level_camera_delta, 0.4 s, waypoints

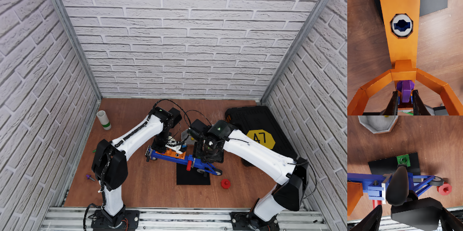R 158 709 337, 4 99 16, 98 0 -21, 77. L -46 748 391, -7 100 -1, -28 -3 -96, 19. Camera 891, 1 78 63, 100 -2 0

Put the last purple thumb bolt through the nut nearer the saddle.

R498468500501500500494 L485444496503480497499
